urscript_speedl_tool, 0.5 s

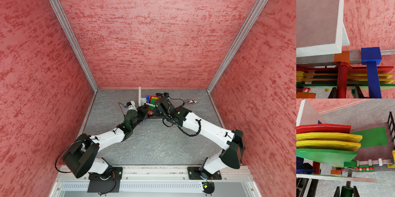R 72 649 456, -25 66 71, 95 32 3, 18. L 1 664 484, 53 13 84, 25 -97 0, 23. Camera 892, 1 77 64, 100 -1 0

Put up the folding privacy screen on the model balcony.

speedl(in_tool([0.001, 0.001, 0.001, 0.00, 0.00, 0.00]), a=5) # right
rq_move(176) # right
speedl(in_tool([0.000, -0.006, -0.002, 0.01, 0.00, 0.00]), a=5) # left
rq_move(190) # left
